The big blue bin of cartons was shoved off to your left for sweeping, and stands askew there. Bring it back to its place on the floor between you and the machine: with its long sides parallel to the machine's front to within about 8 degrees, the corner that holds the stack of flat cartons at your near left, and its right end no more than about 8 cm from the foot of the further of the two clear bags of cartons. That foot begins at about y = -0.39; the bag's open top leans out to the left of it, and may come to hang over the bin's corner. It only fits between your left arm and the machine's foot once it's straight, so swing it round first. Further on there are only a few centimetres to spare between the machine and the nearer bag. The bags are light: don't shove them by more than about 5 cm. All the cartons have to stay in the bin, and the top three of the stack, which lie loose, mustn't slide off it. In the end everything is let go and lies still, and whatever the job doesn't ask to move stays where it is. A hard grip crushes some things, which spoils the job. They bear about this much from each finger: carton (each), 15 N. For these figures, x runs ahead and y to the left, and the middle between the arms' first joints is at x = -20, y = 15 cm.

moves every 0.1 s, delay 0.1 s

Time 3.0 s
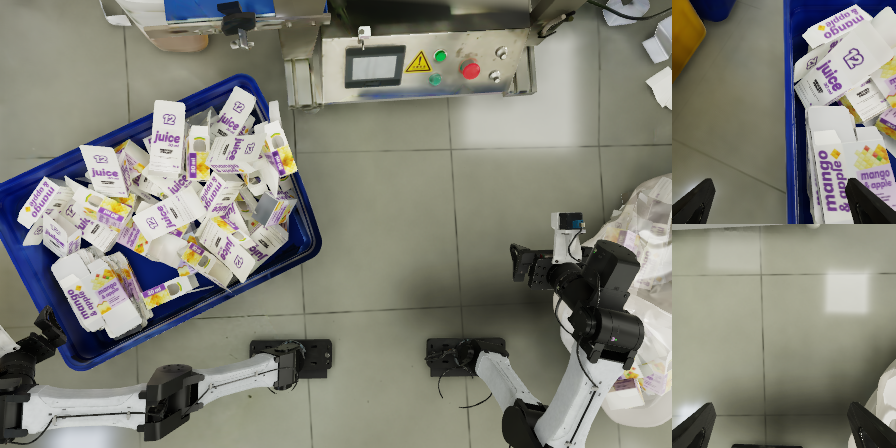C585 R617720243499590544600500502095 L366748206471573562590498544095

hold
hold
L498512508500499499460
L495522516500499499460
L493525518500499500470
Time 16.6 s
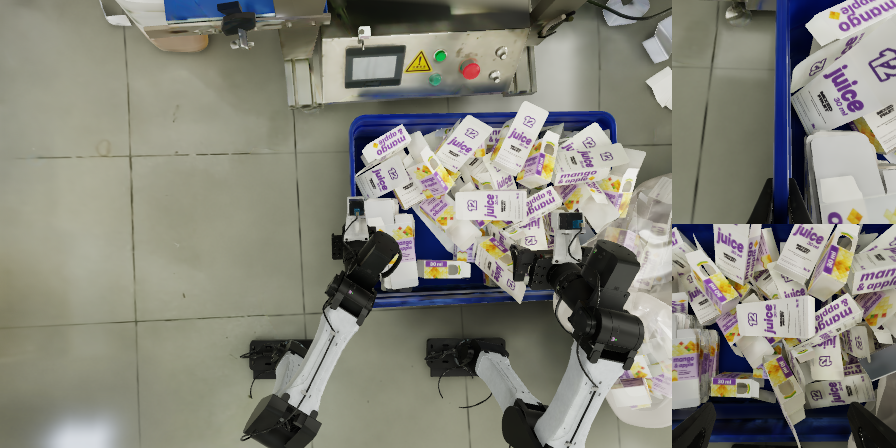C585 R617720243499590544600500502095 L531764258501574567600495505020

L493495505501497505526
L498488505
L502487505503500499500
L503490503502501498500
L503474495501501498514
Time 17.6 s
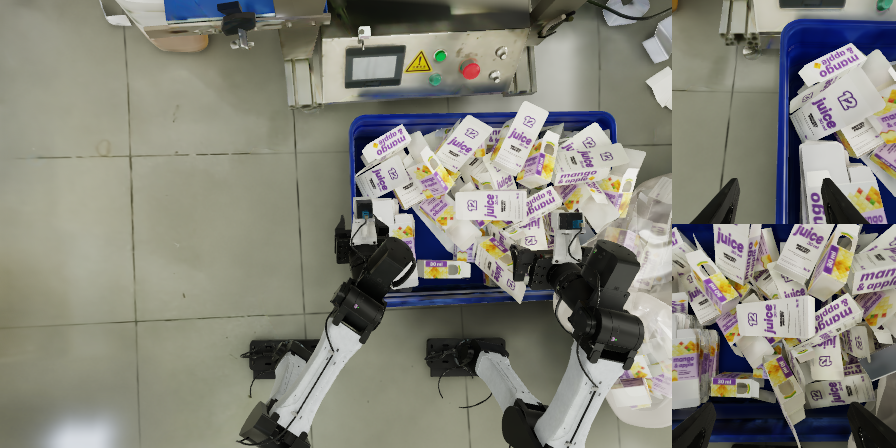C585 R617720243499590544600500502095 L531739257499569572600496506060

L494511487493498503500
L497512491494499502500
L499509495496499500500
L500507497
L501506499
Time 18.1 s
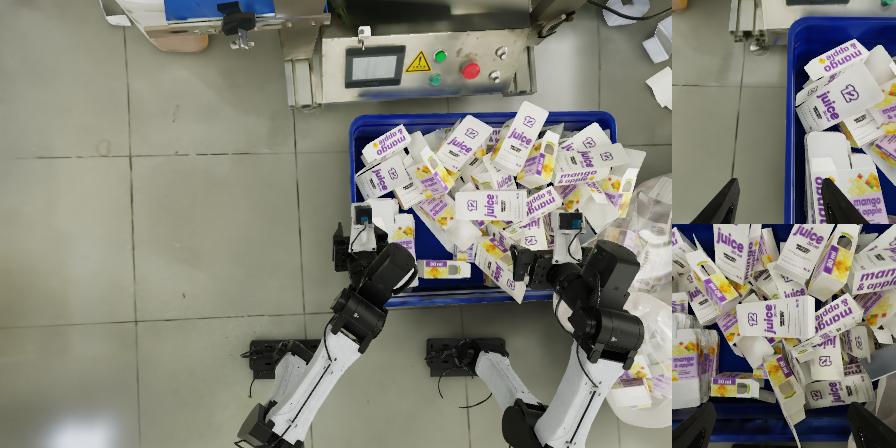C585 R617720243499590544600500502095 L529741254495573568600500507060

L501505500
L501505500
L501504499
L501503499
L501503499
L501503499
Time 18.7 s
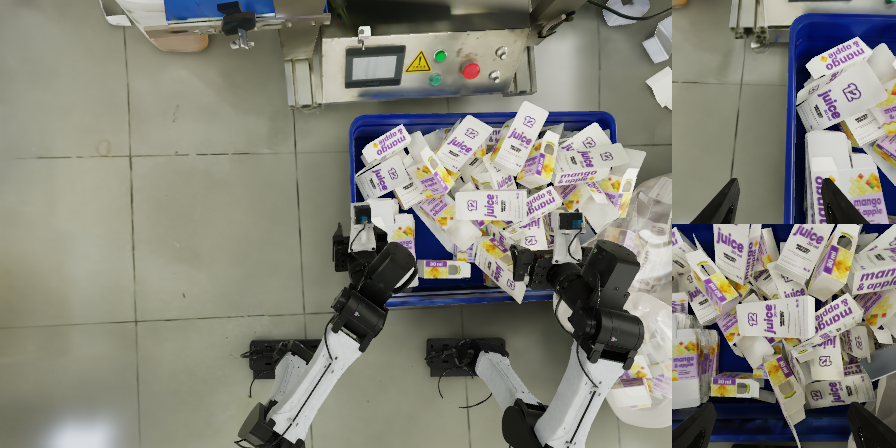C585 R617720243499590544600500502095 L530741254495573568600499508060

L501502499
hold
hold
hold
hold
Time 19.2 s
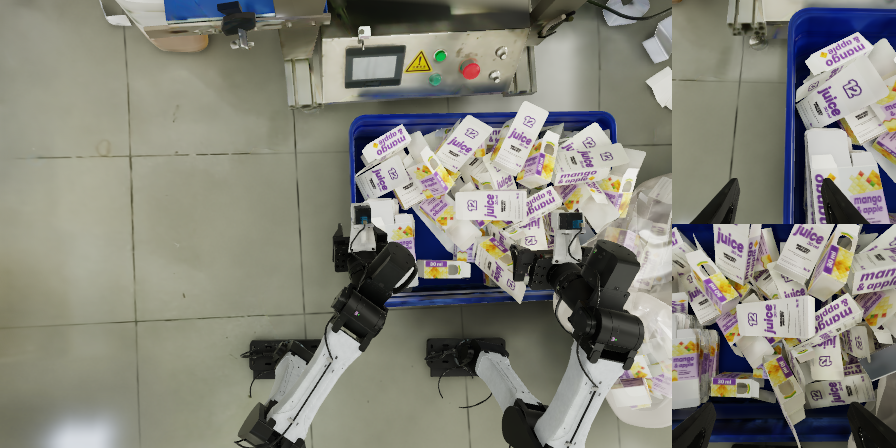C585 R617720243499590544600500502095 L530742253496574567600499507060

hold
hold
hold
hold
hold
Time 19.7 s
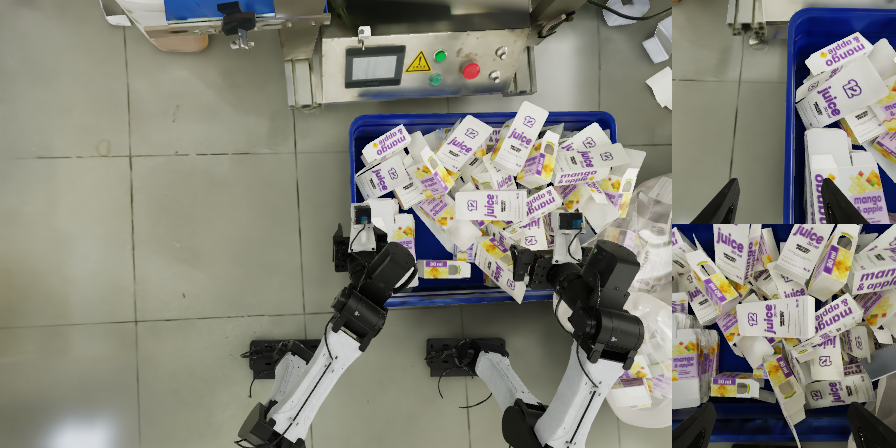C585 R617720243499590544600500502095 L530742253496574567600499507060

hold
hold
hold
hold
hold
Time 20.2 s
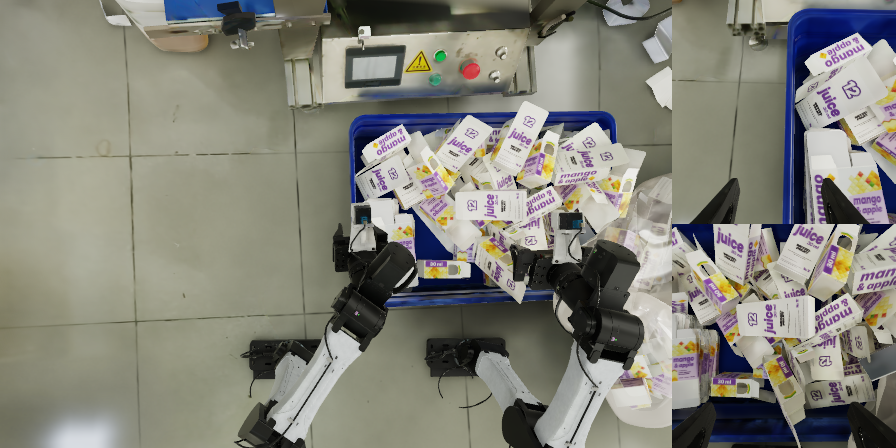C585 R617720243499590544600500502095 L530742253496574567600499507060

done
